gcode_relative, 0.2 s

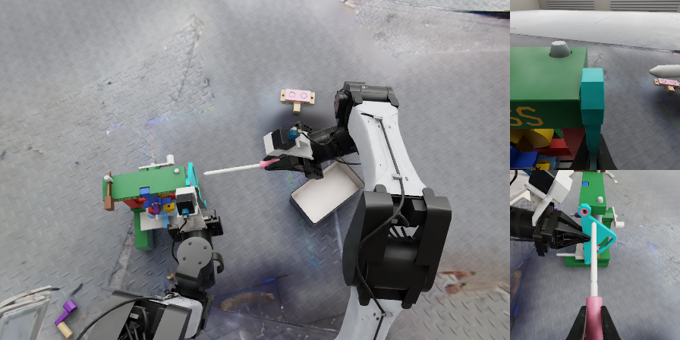R 404 -167 241, 15 84 -53, 99 -13 7, 14. L 411 -2 167, 97 -13 -22, -13 -99 0, 8. Camera 165 -64 875, 34 -10 -93, -29 -96 0

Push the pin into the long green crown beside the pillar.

T1 G91 G1 X0.4 Y2.6 Z-2.9 A-0.2 B0.0 C-0.1 S0.0
T2 G91 G1 X0.0 Y0.0 Z0.0 A0.0 B0.0 C0.0 S0.0
